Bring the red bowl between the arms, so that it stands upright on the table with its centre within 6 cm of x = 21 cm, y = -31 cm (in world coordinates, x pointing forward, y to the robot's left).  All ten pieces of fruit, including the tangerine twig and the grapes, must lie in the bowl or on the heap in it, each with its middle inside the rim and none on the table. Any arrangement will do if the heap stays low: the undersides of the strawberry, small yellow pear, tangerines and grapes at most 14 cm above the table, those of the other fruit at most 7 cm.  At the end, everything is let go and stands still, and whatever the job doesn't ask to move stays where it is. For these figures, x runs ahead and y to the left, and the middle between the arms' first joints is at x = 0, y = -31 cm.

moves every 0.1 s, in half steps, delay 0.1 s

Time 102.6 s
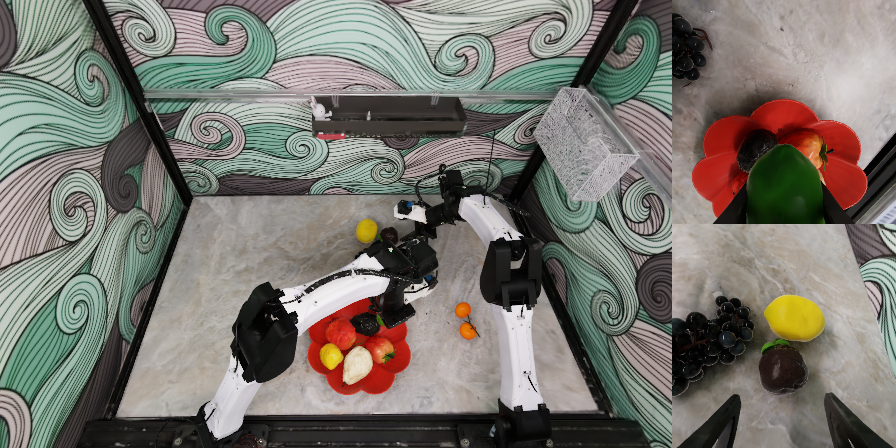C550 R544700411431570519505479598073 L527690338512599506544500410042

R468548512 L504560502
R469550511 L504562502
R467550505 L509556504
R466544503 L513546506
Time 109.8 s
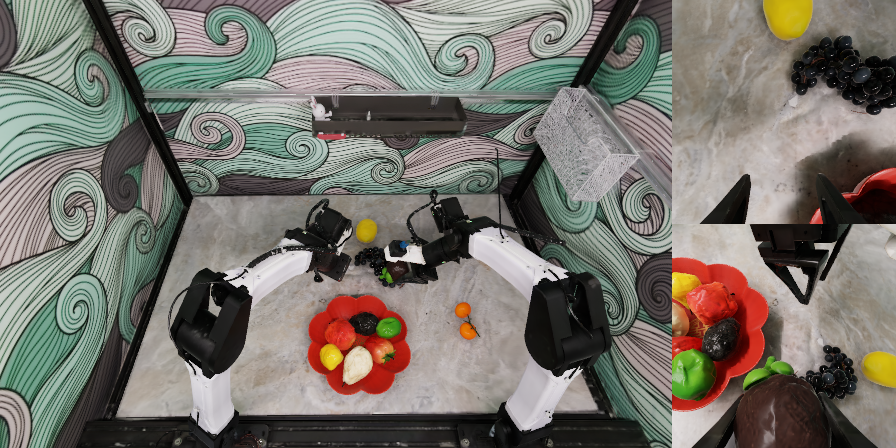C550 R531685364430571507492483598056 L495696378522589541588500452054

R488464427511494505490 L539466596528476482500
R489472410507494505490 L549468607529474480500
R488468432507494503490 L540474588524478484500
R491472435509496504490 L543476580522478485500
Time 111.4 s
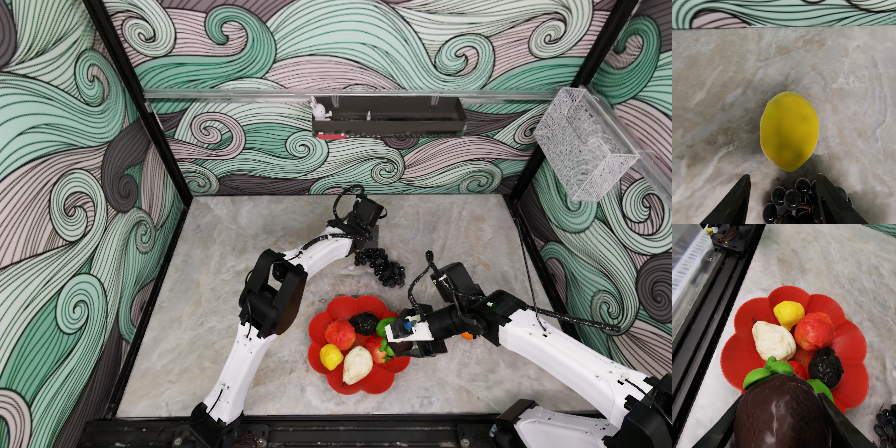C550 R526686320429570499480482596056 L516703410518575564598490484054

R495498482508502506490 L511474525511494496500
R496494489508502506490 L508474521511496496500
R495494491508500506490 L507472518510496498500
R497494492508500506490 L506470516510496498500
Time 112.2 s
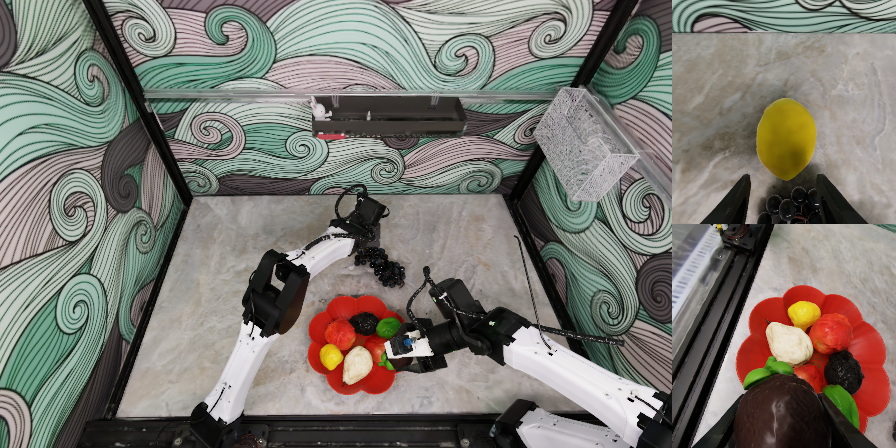C550 R525689314429570499480481596056 L518703411517574565598489486054

R498488499508500506490 L504474515508498497500
R497488501507500505490 L504474515508498497500
R498490499507500505490 L504474515508498497500
R498490499507500505490 L504474515508498497500
R497490501507500505490 L504474515508498497500
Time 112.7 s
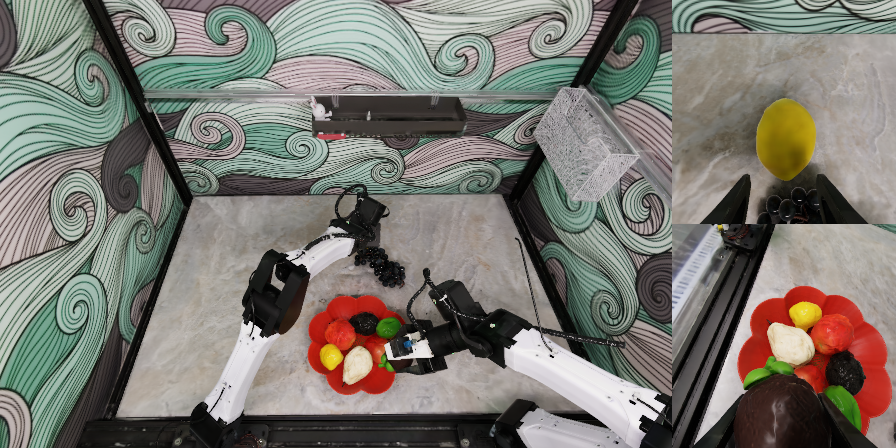C550 R525689314429570499480481596056 L518702411517574565598489486054

R497490501507500505490 L503476514507498499500
R498490499507500505490 L501482512507498499500
R498490499507500505490 L499492506
R497490501507500505490
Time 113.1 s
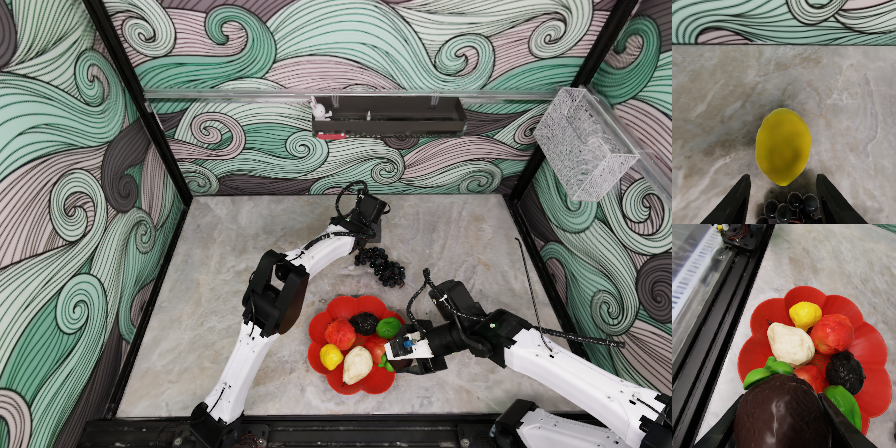C550 R525689314429570499480481596056 L518699413518572567598488487054

R498490499507500505490
R498490499508500506490
R498490499508500506490
R498490499508500506490
R497488501507500505490
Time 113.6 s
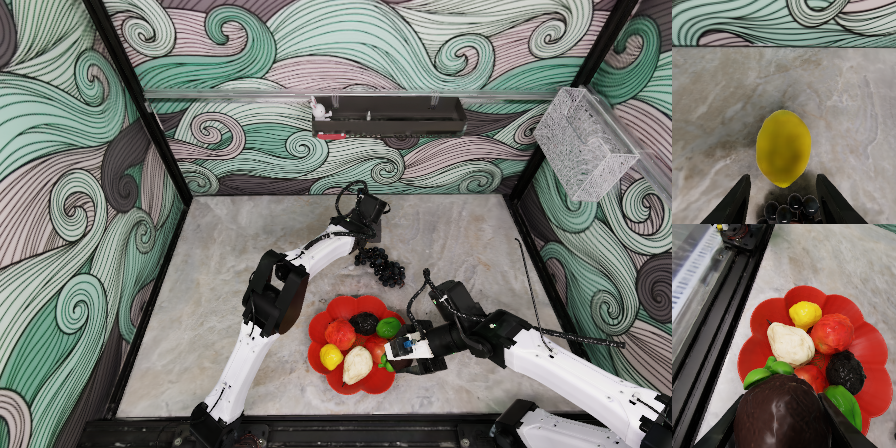C550 R525690314429570499480481596056 L518699413517571568598488487054

R497488501507500505490
R497490501507500503490 L499504497
R498492499505500502490 L499504497
R500490500505500502490
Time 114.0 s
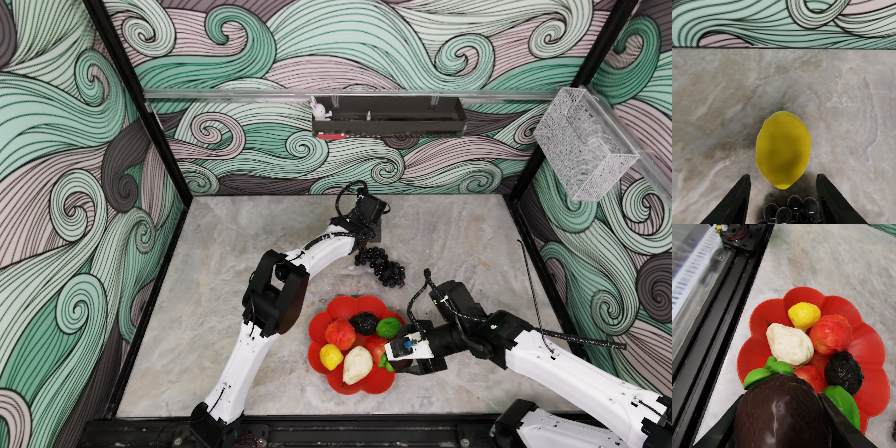C550 R525689313428570500480480596056 L518699414517571568598488487054

R499492502505500504490
R499492502505500504490
R499492502505500504490
R500492500
R500492500
R500492500
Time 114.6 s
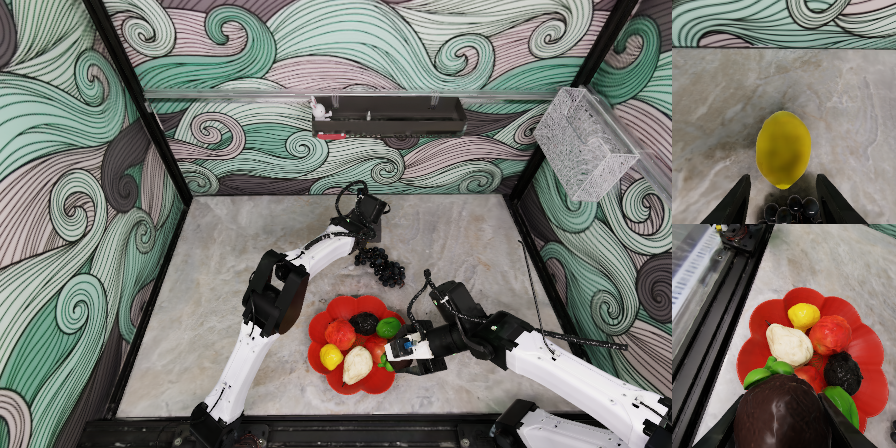C550 R525689313428570500480479596056 L518699414517571568598488487054

R498494499
R498496499
R500496500
R497504501 L501508503497500501537
R494512499 L503516508497500501537
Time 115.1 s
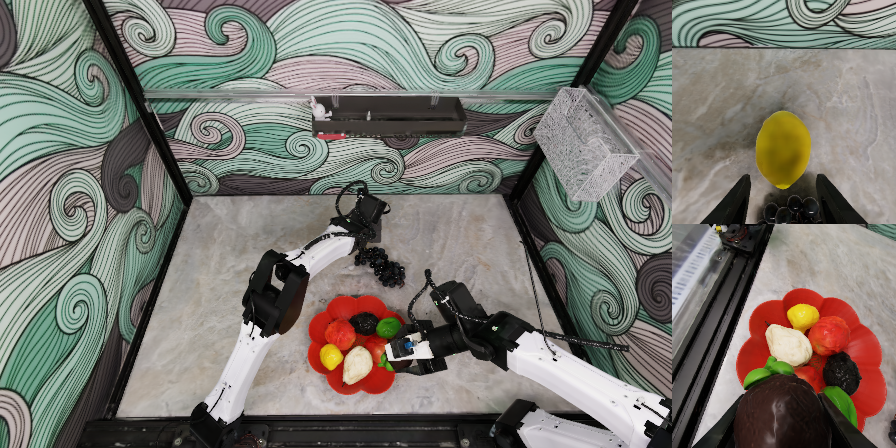C550 R525689314428569501480479596056 L518699413517571568598488487063

R487532501 L506536522497500501519
R479544502 L508546532
R480542506 L508540532
R480532511 L508530527
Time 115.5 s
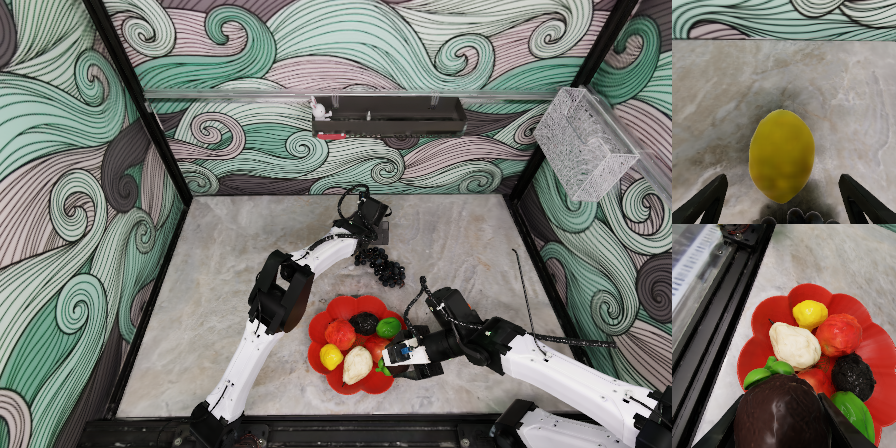C550 R524695312428570499480480596056 L520706415517572567599489487090

R480522515507502505490 L507516529
R482520512507502505490 L506508531504502495500
R485520509505500502490 L504506530504502495500
R485514509505500502490 L501506527
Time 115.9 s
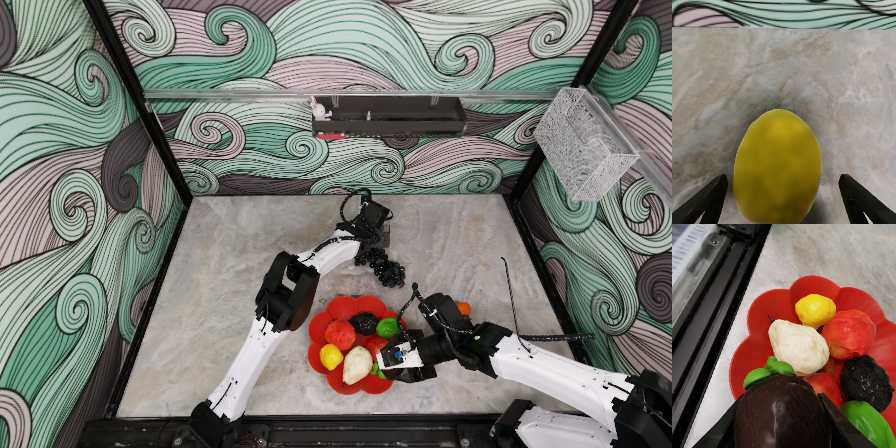C550 R522700313428570499480480596056 L521711417516573567599490487090

R487512510505500504490 L501504527
R489512506 L501500529
R491514505 L500500530
R489514504 L500500530
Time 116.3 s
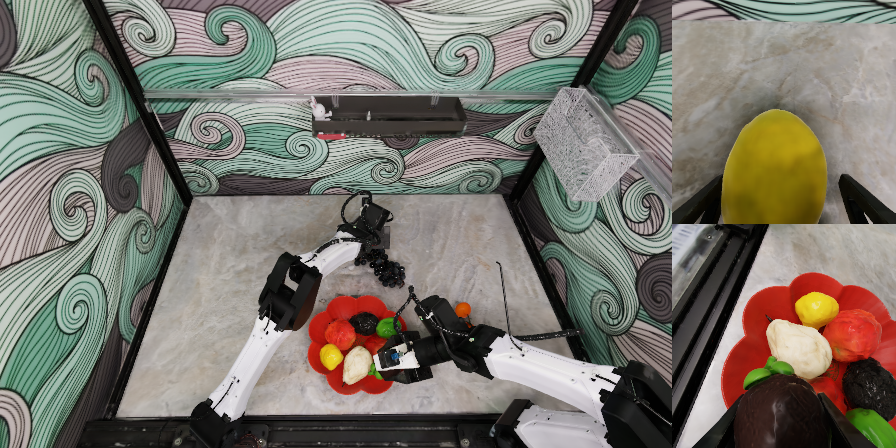C550 R520703313428569500480479596056 L522714419516573567599490487090

R491508505 L498498525
R494504504 L496494520
R497500503 L496492518
L496490518
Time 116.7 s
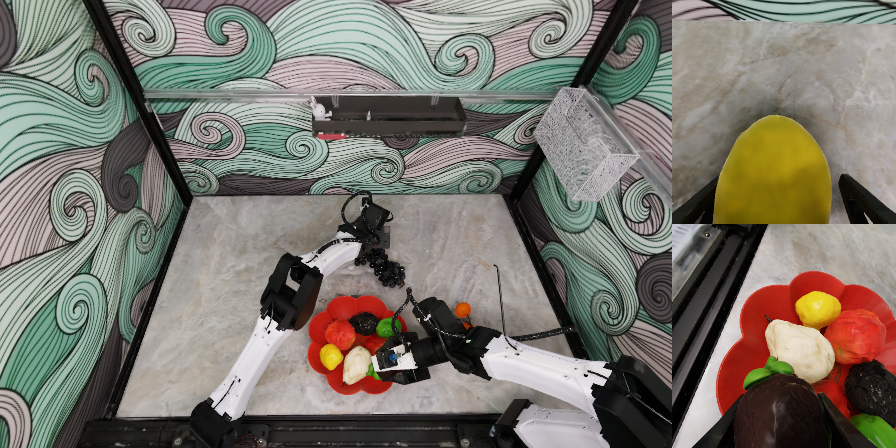C550 R520704314427569500480479596056 L522715420516572567599489487090

L496490518
L496490518
L496490518
L494492515
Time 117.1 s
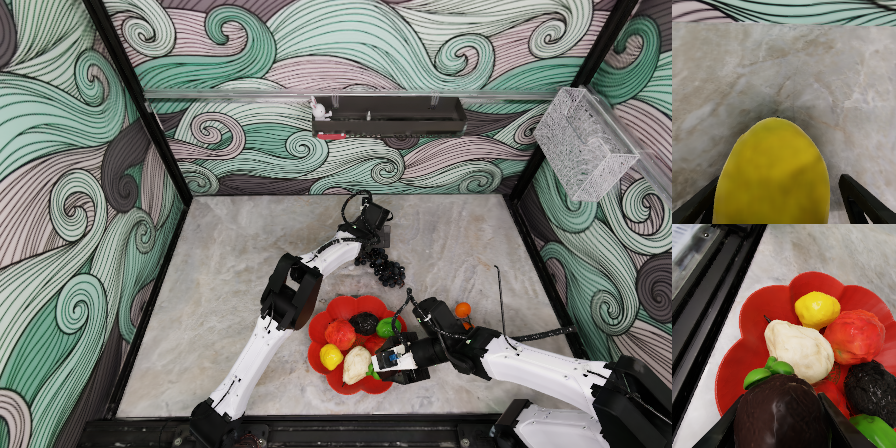C550 R519704314427569500480478596056 L522715421517572567599489487090

L495494511
L499494508
L499494508
L499494508
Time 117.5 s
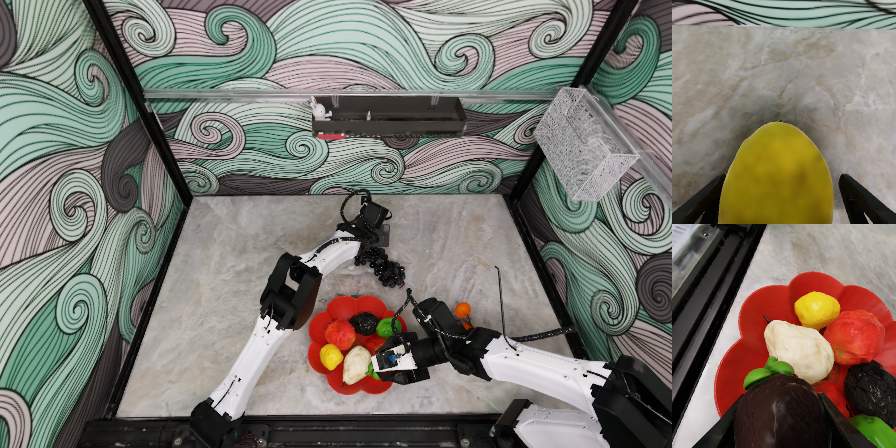C550 R519704314427568501480478595056 L522715421517572567599489487090

L499494508
L499494508
L499496508
L500498504
hold
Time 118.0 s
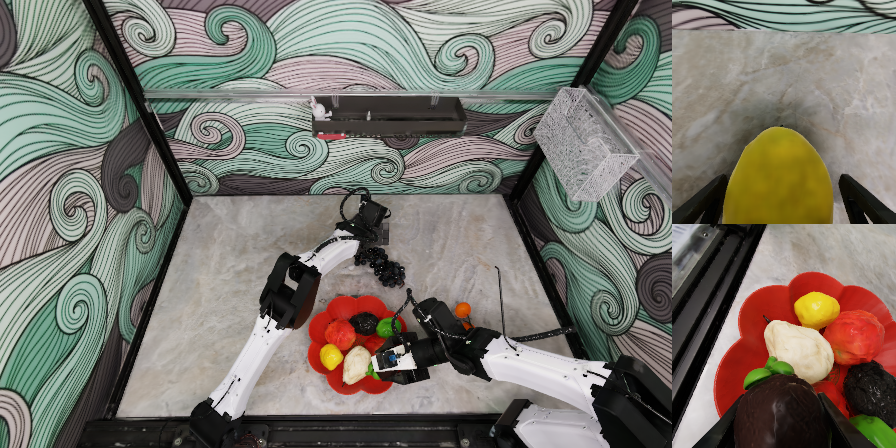C550 R519704314427568501480478595056 L522714422518571568598488487090

hold
hold
R500500500500500500514 L500502500500500500460
R500498500500500500513 L500502500500500500460
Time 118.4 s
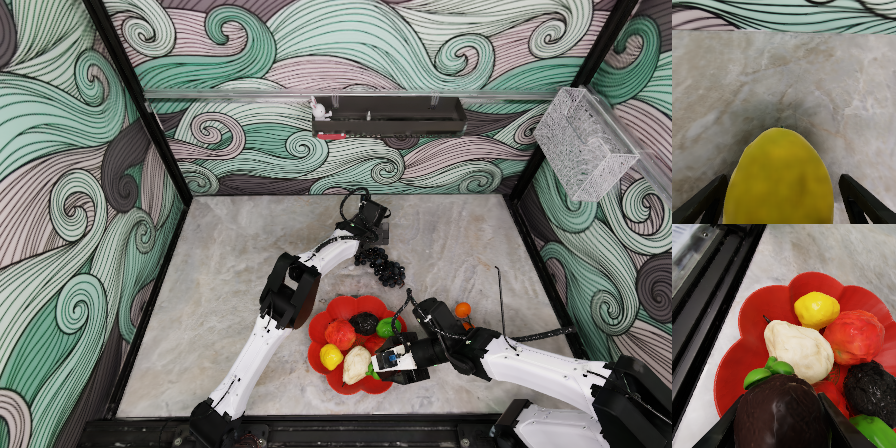C550 R519704314427568501480478595056 L522714422518571568598488487081

R500500500500500500512 L500500500500500500460
L500500500500500500460
L500500500500500500460
L500500500500500500460
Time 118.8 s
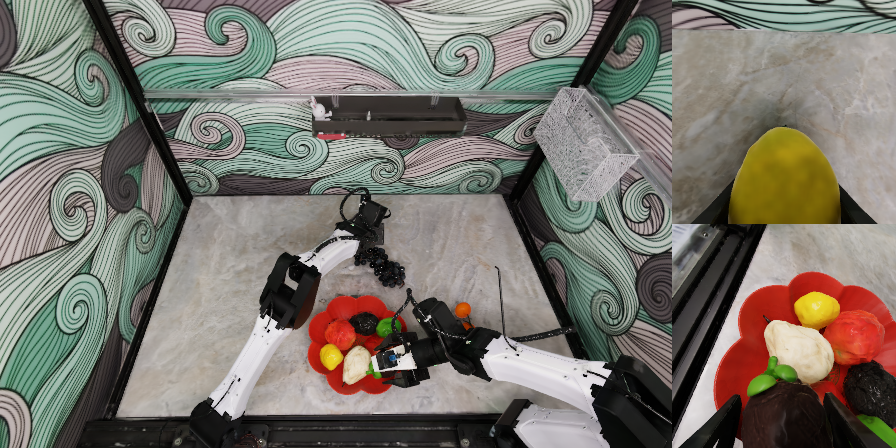C550 R519704314427568501480478595068 L522714422518572568598488487062

R500486500
R500472500
R500444500497510497500 L500490500
R499418502495518496500 L500480500
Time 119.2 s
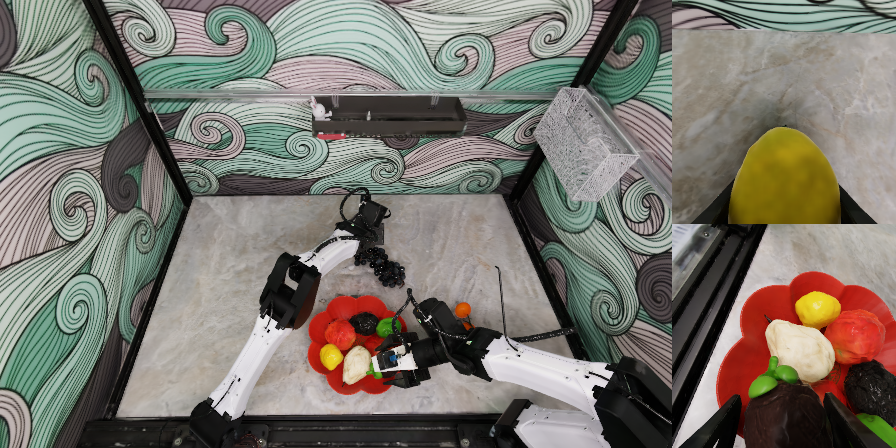C550 R520703313428569501480478596068 L522714422518572568598488487062

R504402506492532494500 L500454496499504502490
R515408506484544491500 L498432490498506504490
R535426509477552488500 L491416472496514505490
R551436514476556485500 L485398454496520505490
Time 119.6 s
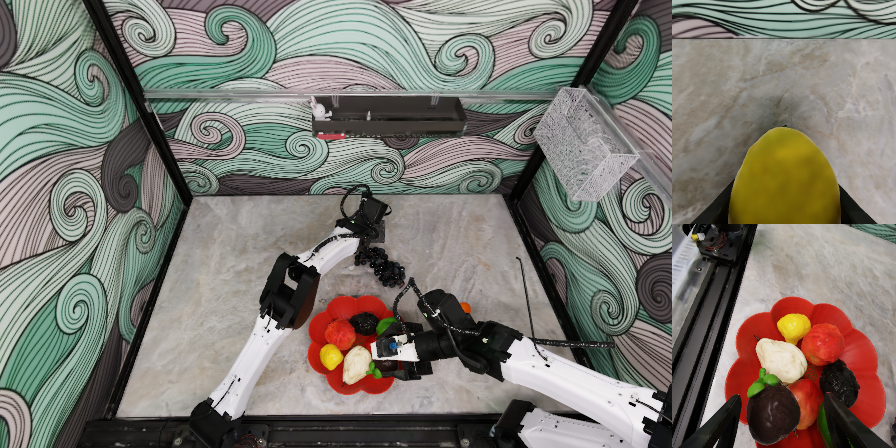C550 R519688314428568510493479598068 L522711422519572567598489485062

R568458519476554485500 L478386436496526505490
R577474523478552486500 L477376429497526501490
R567490521481542488500 L484396443500522500490
R566502518483540488500 L482416437500522500490
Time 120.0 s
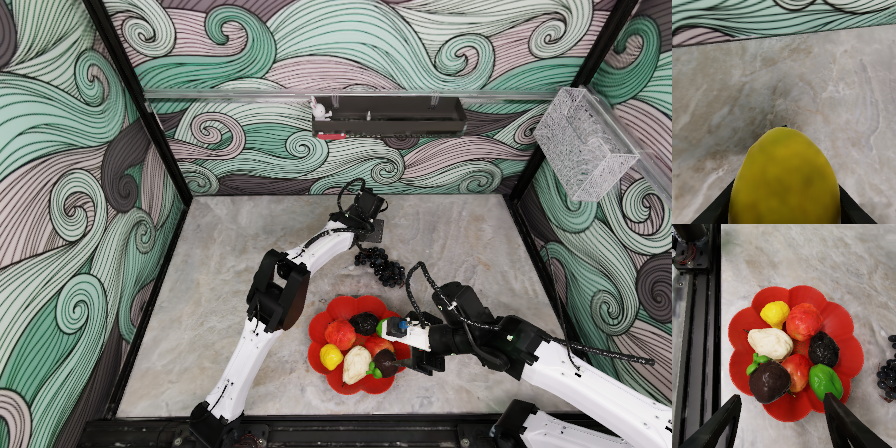C550 R527681317435573520517488598068 L520700414524575562596491474062

R565506520485540489500 L478438425497524503490
R555500520490534493500 L478456431494520504490
R557508520490536493500 L481440433497520501490
R559518519488536493500 L480432426500522500490
